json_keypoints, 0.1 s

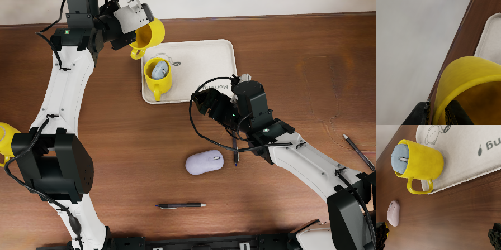R 366 -31 142, 58 56 -59, -12 -66 -74, 87. L 557 148 261, 67 -49 -56, -74 -37 -56, 10. Camera 24 31 907, 35 -1 -94, -3 -100 -1
{"right": {"points": [297.0, -98.3, 212.6, 372.5, 4.7, 181.5, 359.8, -65.8, 101.8]}, "left": {"points": [476.8, 207.6, 328.0, 545.6, 142.7, 252.6, 567.9, 153.8, 269.4]}}

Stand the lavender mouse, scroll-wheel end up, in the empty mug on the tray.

{"right": {"points": [281.8, -101.1, 219.0, 365.0, -7.6, 179.1, 329.3, -70.8, 100.3]}, "left": {"points": [486.7, 173.7, 329.9, 555.8, 107.0, 257.2, 571.1, 116.4, 265.9]}}
